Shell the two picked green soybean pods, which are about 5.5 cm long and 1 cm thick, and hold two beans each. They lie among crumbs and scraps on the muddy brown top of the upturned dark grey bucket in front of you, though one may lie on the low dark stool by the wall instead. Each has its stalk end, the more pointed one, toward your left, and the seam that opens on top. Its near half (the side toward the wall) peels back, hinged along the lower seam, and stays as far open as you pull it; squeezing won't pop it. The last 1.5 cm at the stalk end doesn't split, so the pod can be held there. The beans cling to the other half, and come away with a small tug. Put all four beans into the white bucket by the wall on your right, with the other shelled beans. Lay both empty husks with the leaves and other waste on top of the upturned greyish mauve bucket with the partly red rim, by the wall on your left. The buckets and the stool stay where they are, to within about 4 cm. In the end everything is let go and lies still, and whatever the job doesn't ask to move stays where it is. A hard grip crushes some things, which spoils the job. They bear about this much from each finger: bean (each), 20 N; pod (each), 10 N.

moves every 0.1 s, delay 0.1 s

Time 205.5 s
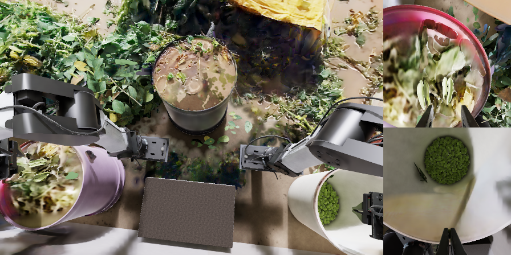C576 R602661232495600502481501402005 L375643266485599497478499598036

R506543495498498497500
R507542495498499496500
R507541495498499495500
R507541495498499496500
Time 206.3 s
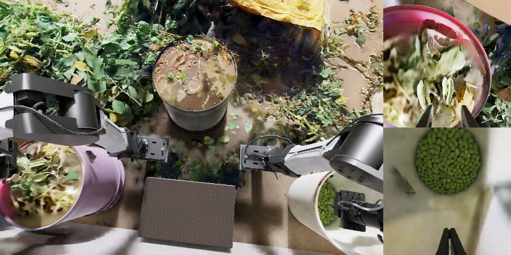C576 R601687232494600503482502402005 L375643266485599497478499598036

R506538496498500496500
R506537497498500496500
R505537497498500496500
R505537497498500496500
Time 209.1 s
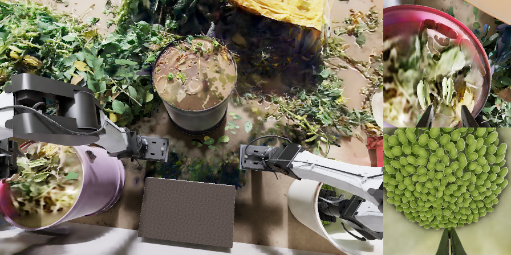C576 R603718231498600500482499402005 L375643266485599497478499598036

R500511501
R501510501
R502509500
R503508499
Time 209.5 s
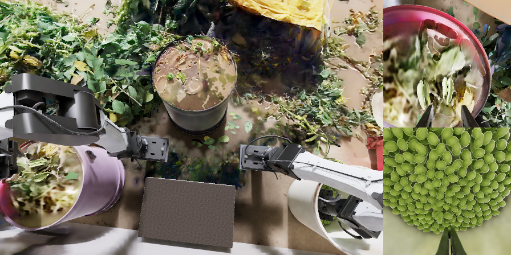C576 R602721231497600500482500402005 L375643266485599497478499598036

R502509499
R502506499
R503503499
R503501499
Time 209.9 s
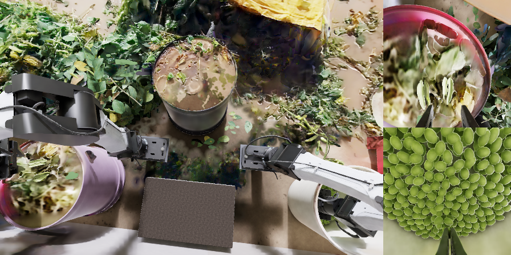C576 R602724231497600500482500402005 L375643266485599497478499598036

R503500499
R502500500
hold
hold
R502500500501500500530
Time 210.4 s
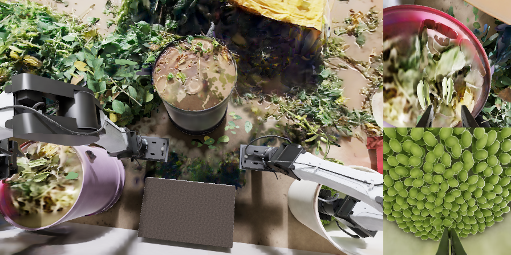C576 R602724231498600500482499402005 L375643266485599497478499598036

R501500500501500500530
R501500500501500500517
hold
hold
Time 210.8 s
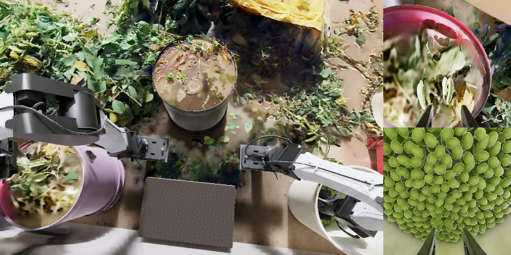C576 R602724231498600500482500402034 L375643266485599497478499598036

hold
hold
hold
R500488500
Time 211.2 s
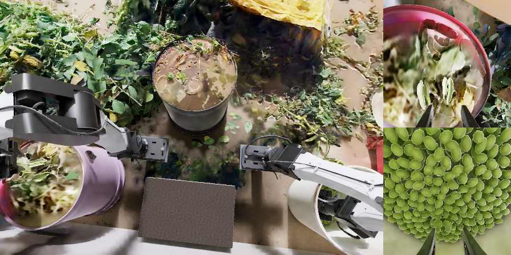C576 R603724231498600500482500402034 L375643266485599497478499598036

R500477500
R501466499
R503459497
R501459499
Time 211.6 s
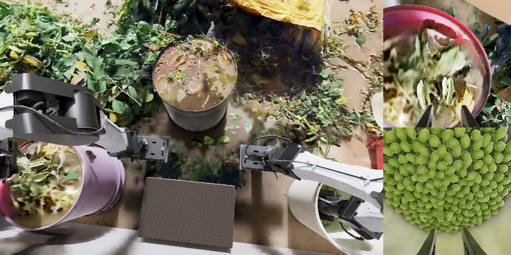C576 R603718231498600501482500402034 L375643266485599497478499598036

R498461502
R497462503
R498462502
R498462502
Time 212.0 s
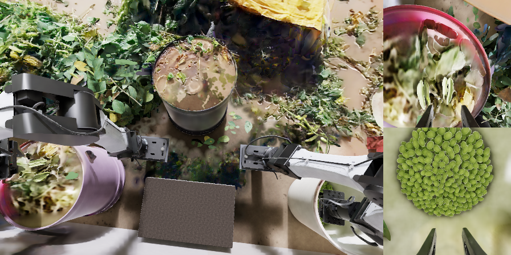C576 R603707231498600501482500402034 L375643266485599497478499598036

R498462502
R498461502
R498460502
R498460502
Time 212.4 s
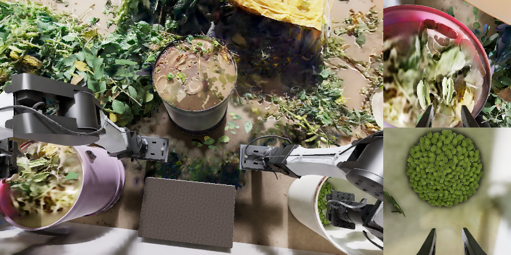C576 R603696230498600500482500402034 L375643266485599497478499598036

R497460503
R497459503
R497458503
R497457503
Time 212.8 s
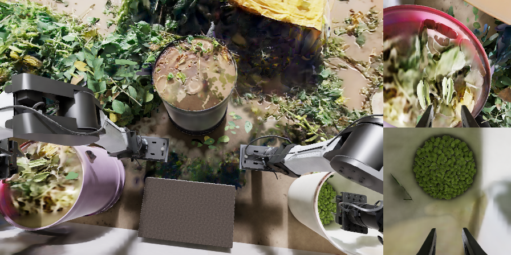C576 R604684230498600500482500402034 L375643266485599497478499598036

R497457503
R496457504
R496456504
R496455504
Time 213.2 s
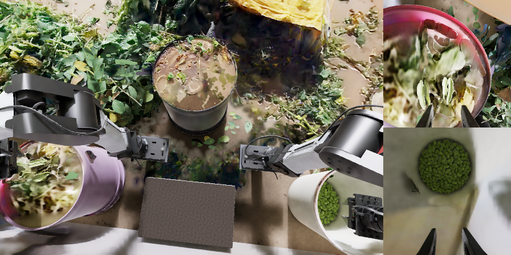C576 R604672229498600500482500402034 L375643266485599497478499598036

R496454504
R495453504
R495453505
R494466505
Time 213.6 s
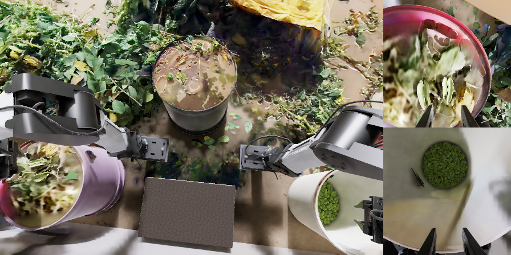C576 R605659229498600500482500402034 L375643266485599497478499598036

R494480506
R493491506
R496493504
R499493502
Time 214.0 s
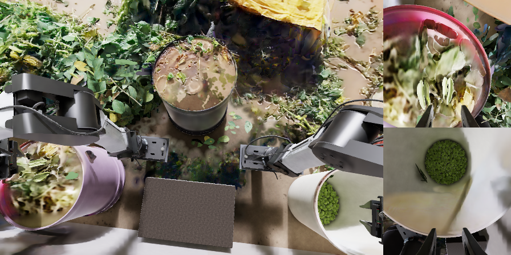C576 R604654230497600502482501402034 L375643266485599497478499598036

R500494501
R500494500498500498500
R501496499
R501498499
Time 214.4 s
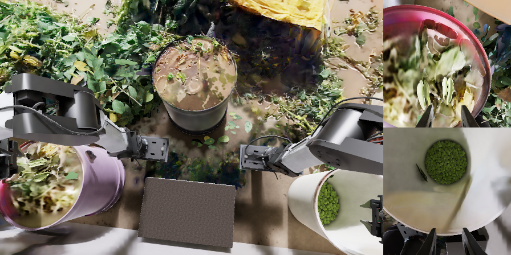C576 R603653230498600501482501402034 L375643266485599497478499598036

hold
hold
hold
hold
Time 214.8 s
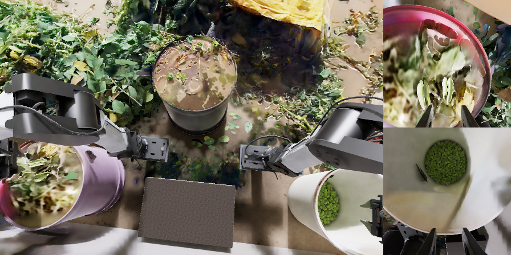C576 R603653230498600501482500402034 L375643266485599497478499598036

hold
hold
hold
hold
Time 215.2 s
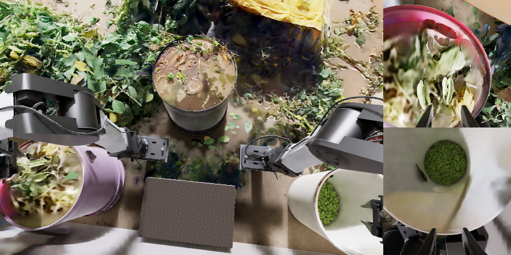C576 R603652230498600501482500402034 L375643266485599497478499598036

hold
hold
hold
hold
